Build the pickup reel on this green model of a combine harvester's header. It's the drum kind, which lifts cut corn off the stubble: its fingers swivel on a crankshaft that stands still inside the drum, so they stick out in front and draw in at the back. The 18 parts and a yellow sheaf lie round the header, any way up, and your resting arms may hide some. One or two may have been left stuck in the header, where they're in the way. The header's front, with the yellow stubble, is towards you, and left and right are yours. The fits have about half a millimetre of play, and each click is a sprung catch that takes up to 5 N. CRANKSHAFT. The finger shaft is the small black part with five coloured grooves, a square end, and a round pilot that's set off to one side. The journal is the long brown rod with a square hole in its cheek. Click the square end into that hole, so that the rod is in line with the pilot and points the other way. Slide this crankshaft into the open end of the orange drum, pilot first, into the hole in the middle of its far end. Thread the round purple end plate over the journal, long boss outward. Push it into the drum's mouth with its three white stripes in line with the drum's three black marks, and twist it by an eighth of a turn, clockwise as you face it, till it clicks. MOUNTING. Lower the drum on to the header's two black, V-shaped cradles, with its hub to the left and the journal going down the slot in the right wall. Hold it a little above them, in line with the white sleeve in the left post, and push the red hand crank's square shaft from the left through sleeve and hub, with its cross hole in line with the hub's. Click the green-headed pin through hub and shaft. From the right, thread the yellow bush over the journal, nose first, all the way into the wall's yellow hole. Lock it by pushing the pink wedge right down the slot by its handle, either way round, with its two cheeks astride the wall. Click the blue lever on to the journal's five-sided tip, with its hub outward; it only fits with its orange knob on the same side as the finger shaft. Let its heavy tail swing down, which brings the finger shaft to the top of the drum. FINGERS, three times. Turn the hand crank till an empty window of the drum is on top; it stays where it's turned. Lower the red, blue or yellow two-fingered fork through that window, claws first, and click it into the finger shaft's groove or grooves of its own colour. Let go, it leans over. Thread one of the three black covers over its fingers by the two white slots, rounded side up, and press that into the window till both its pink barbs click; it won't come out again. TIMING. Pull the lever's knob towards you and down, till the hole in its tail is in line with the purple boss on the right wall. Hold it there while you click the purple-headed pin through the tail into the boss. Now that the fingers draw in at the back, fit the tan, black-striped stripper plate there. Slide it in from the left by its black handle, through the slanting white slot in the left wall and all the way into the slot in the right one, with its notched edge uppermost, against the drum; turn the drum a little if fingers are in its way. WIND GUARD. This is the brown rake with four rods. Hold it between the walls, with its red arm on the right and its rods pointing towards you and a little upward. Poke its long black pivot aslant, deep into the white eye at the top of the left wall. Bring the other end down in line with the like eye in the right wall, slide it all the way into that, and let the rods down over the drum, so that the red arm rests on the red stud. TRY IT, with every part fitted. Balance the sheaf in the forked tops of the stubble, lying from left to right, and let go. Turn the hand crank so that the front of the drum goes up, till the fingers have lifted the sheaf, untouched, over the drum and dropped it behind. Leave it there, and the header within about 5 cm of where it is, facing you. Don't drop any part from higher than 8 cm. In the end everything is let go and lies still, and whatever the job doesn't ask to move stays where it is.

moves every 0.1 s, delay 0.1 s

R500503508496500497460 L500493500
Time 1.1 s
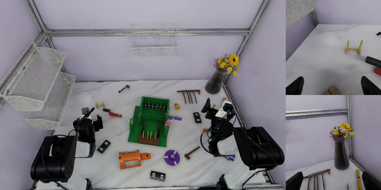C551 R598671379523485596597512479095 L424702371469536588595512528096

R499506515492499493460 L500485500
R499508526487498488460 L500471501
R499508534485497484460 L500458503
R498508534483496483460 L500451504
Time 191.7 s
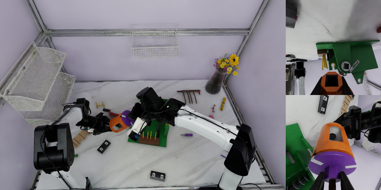C551 R485669350439573532427433515024 L462698353576565510497488599026

R502498500
hold
hold
hold
hold
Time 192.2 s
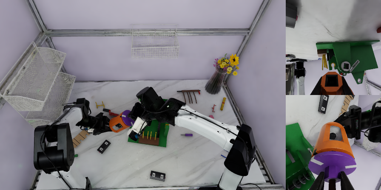C551 R485669350440573532427433515024 L462698353576565510497488599026

hold
R499503499
R497505498
R496507498499499499490
R496508499
R495508499
R495508499
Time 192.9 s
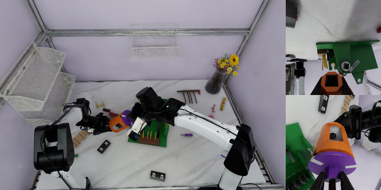C551 R485669350440573532427433515024 L462698353576565510497488599026

R495507499
R496505500500500500490
R497503500
R498502500
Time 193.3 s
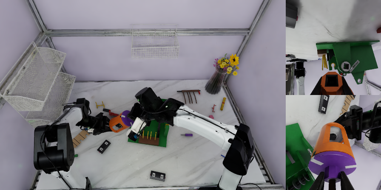C551 R485670350440574532427434515024 L462698353575565510497488599026

R498502500
R498502500
R498503500
R498502500
R498503500
R498502501
R498502500
R498502500
R499502500
R499502500
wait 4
R499501500498502501490
R499501500496504501490
R499501500491508502490
R499501500488512502490
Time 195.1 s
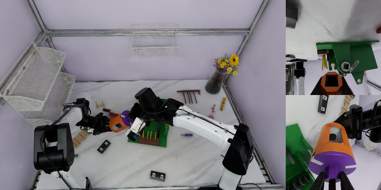C551 R484670350441574532428433519024 L462698353575565511497488599026

R499500499485515502490
R500500499484516502490 L502499500
R501500498484517501490 L503498499
R501500498484517501490 L503498499
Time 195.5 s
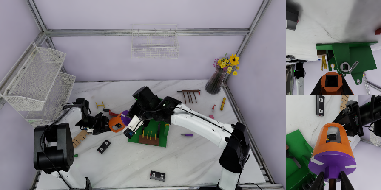C551 R484671350444577530433436538024 L461698353575566511496488599026

R501500498483517501490 L503498499
R501500498483517502490 L503498499
R501500498483517502490 L502499499
R501501498483517502490 L502499499
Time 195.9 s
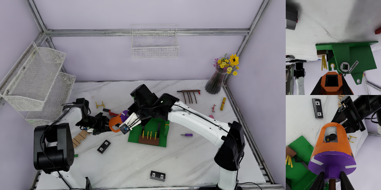C551 R484670350448581527441443557024 L462698353575565511496487599026

R501501498483518502490 L502499499
R501501498482518502490 L502499499
R501501499482518502490
R500501499482517502490
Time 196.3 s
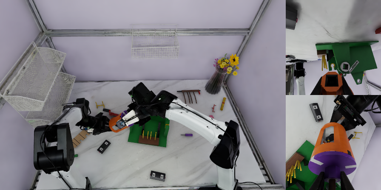C551 R484670350451584524451451572024 L462698353575565511497487599026

R500502499484515502490
R500502499486513503490
R500502499490509502490
R500502499493505502490
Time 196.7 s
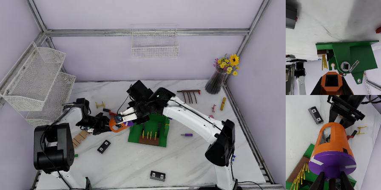C551 R484670350454586520461460583024 L462698353575565510497488599026

R499502500494504502490
R499502501495504502490 L499500502
R499502501495504502490 L499500502
R499502501495504502490 L499500502
R499502501495504502490 L499499502
R499502501495504502490 L499499502
R500501500498502502490 L499499502
R500500500500500501490 L499500502
R501499500502498500490 L499499502
R503497501505496500490 L499499502
R503498501505496500490 L499500502
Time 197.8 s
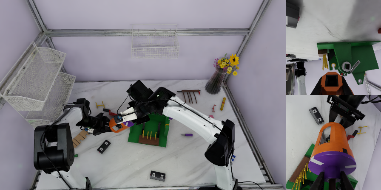C551 R484670349454586520461460583024 L462698353575565510497488599026

R503498500504496500490
R503497500503497499490
R503497499503497499490
R503497499503497499516
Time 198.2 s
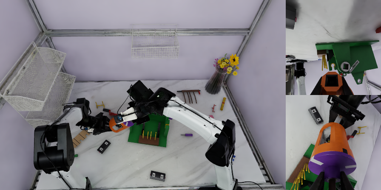C551 R484670350453586521461459583024 L462698353575565511497487599026

R503497499503497499516
R503497499503497499514
R504496499 L498502500
R504496499 L497503500
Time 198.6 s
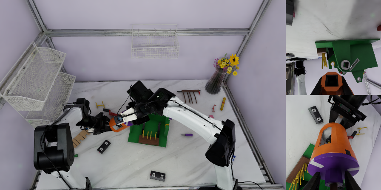C551 R484671350453586521459458581038 L463697353577563511497487599026

R504496499 L497503500
R506493497 L498502500
R507489497 L498502500
R510483495 L498503500
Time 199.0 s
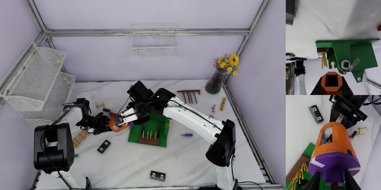C551 R485671350454586522458457580038 L463697353577563510497488599026

R512479494 L498503500
R515473493 L498503500
R516467493 L498503500
R514472494 L498503500
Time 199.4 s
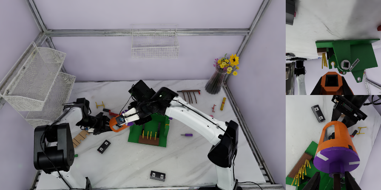C551 R487667348454586521457458580038 L463697353576564510497488599026

R510479496 L498502500
R507487498
R504492500
R503491501
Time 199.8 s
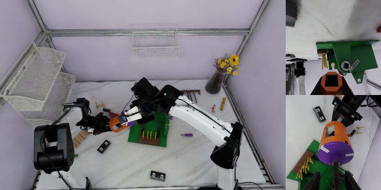C551 R489664347454586521457458580038 L462698353576565510497488599026

R502491502
R501492501
R501497501
hold
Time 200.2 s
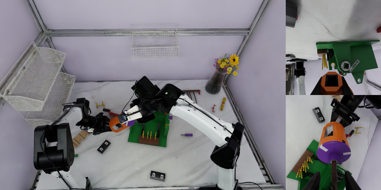C551 R489661347453586522457457579038 L462698353576565510497488599026

hold
hold
hold
hold
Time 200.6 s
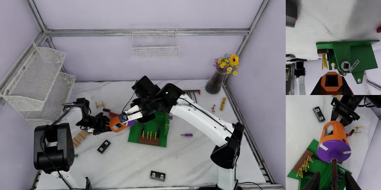C551 R490661347454586522458457580038 L462698353576565510497488599026

hold
R503494498
R506487496
R513477495498502502500
R518470494496504504500
R524465495492508507500
R528462495489511510500
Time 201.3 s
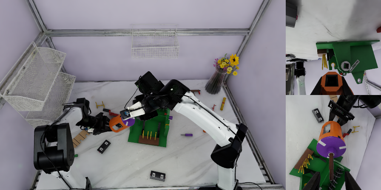C551 R493653347451585522462457582038 L462698353576565510497488599026

R523470494490509508500
R522472491489510509500 L501499503504502501490
R522472490487510510500 L502498505509503502490
R518478490488509509500 L502498506509503502490
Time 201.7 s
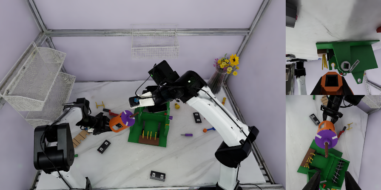C551 R500643347445581520477462589038 L462698354575565511498486599026

R521473490488510510500 L503497508514505503490
R522470488487511512500 L504494510518506505490
R517476489489508510500 L503494508516506504490
R517477489487509510500 L504490511520506505490
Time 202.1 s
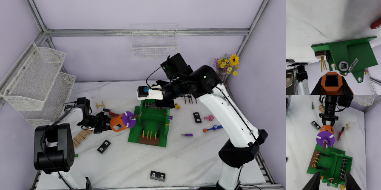C551 R507633347439577520492469595038 L463698356574565515503475597026

R516479488484510511500 L504488514523507506490
R514484489481511511500 L505486515526508507490
R512489491478512511500 L505484517528508507490
R506496493477512510500 L505482518529508508490
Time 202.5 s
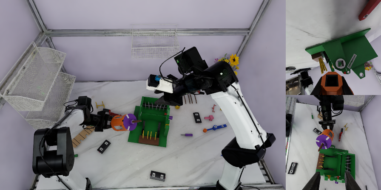C551 R513627346434573517506483598038 L465695358573565522511458590026

R502499495476512510500 L505481519530508508490
R497505498475511509500 L506479520531508508490
R495511501474511508500 L506477520531507508490
R491518504473510506500 L506475520531507508490
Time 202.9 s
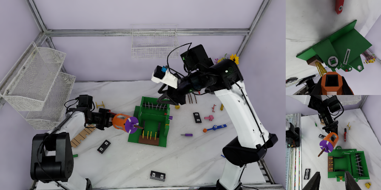C551 R514626346429570512518502598038 L467692362571563530520441578026

R488524508472510505500 L506473520532506508490
R486527511473510504500 L506470520533506508490
R484533514472510503500 L506469519533506508490
R483535516472510502500 L506466520534505507490
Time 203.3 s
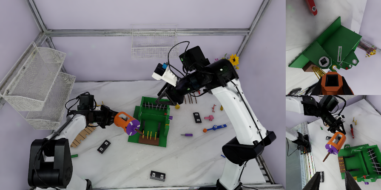C551 R513630346427568503528526592038 L469687365570559540529426560026

R483535517473510503500 L506463519534505507490
R484534516473510503500 L506461518534504507490
R485534514473511502500 L507458517535504507490
R486532514473511502500 L507456516536504507490
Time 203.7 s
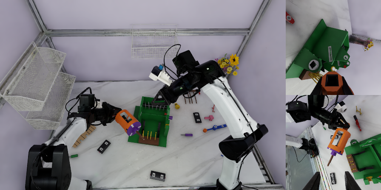C551 R509639350426567493539551576038 L472680368570551550538414535026

R487533513473510502500 L507455515536503507490
R489531512473510502500 L507453513537502507490
R491531512473510502500 L507451512537502507490
R492528510473511502500 L506447510538501506490
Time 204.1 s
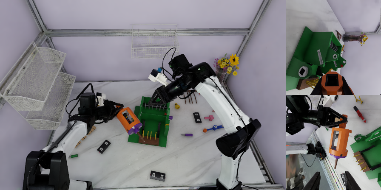C551 R507645353424564486545567559038 L474673369570543556544411513026

R493526509473511503500 L506445509538501506490
R495523509473511503500 L505444506538500505490
R496521510473511503500 L506442504539500505490
R498518510473511503500 L505441502539499504490
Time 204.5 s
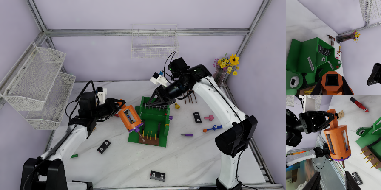C551 R507650355421558481550580533038 L477663369571530563549414485026

R500515509472510503500 L504439500540499504490
R502512508472510504500 L503437497540498503490
R503509508472510504500 L503435495540497503490
R503507506473509504500 L502435492540497502490
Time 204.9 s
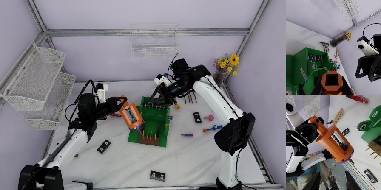C551 R509651358416550479550586507038 L480653367573516567552423462026

R502507505475508504500 L501438491537496501490
R500510504478506503500 L499444492533495500490
R497512502482504502500 L498449492530495499490
R494514502486503502500 L497453493527495499490
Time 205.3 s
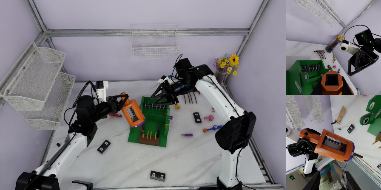C551 R510649359413544478547587487038 L482644364574504567553435445026

R493515502489502501500 L496457493524495498490
R493514502491501501500 L495458493523495498490
R493510501494500501500 L495461494521495497490
R492511500495500501500 L495462494520494497490
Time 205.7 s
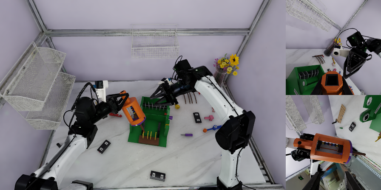C551 R510650360412541477546586479038 L483640363574498567553441439026

R490513499496499501500 L495462493520494497490
R489514498496499501500 L495461492520494497490
R489510497 L494463493519494497490
R491508496 L493466495517494497490
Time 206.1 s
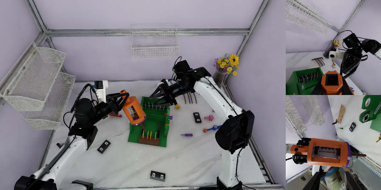C551 R509652361412541477546586476038 L483638361574494567554445436026

R493506496 L493469496515495497490
R495506496 L493471497513495497490
R495505496 L493471497513495496490
R495505496 L493471497513495496490
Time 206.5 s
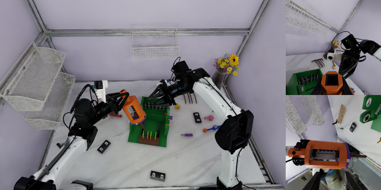C551 R508653361411540477546586476038 L483637361574493567554447435026

R496504496 L494473497512495496490
R497503497 L495478497510496497490
R499502499 L497484498507498498490
L499491499505499499490
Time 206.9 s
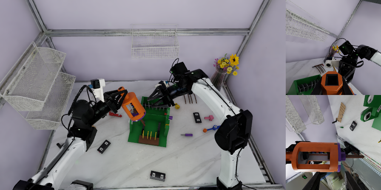C551 R507654359412540475545586475038 L481631360571485569556452432026

L500496500
hold
L501502501
L501503501
